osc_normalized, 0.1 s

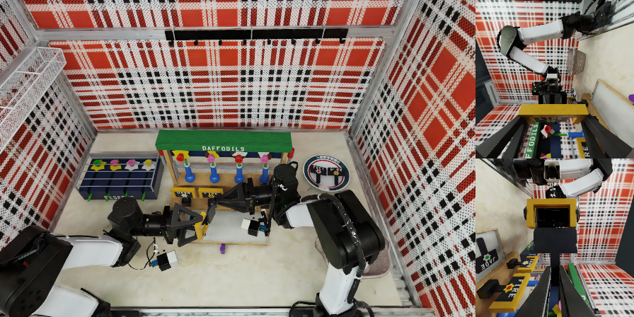R 278 -23 203, -13 99 0, 2 0 100, 13. L 201 35 199, -3 -100 0, -2 0 -100, 77. Camera -130 -72 877, 64 1 -77, 0 -100 -1

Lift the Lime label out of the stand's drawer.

[0.000, 0.000, 0.000, 0.000, 0.000, 0.000, 1.00, 0.002, -0.001, -0.001, 0.000, 0.000, 0.000, 0.22]
